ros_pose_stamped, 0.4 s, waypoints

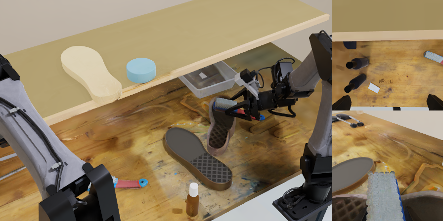R 346 -289 85, 59 73 -34, 77 -64 -5, 43. L 272 360 310, 44 1 -90, 1 -100 -1, 92. Camera -364 356 854, 66 -39 -64, -51 -86 0
right_pose: {position: {x: 0.3456, y: -0.2888, z: 0.0854}, orientation: {x: -0.749, y: -0.334, z: -0.509, w: 0.263}}
right_gripper: {position: 0.0434}
left_pose: {position: {x: 0.2715, y: 0.3601, z: 0.3105}, orientation: {x: -0.974, y: -0.005, z: -0.227, w: 0.006}}
left_gripper: {position: 0.0920}

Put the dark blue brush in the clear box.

right_pose: {position: {x: 0.5058, y: -0.3795, z: 0.0948}, orientation: {x: -0.725, y: -0.199, z: -0.633, w: 0.186}}
right_gripper: {position: 0.0365}
left_pose: {position: {x: 0.2715, y: 0.3601, z: 0.3105}, orientation: {x: -0.974, y: -0.005, z: -0.227, w: 0.005}}
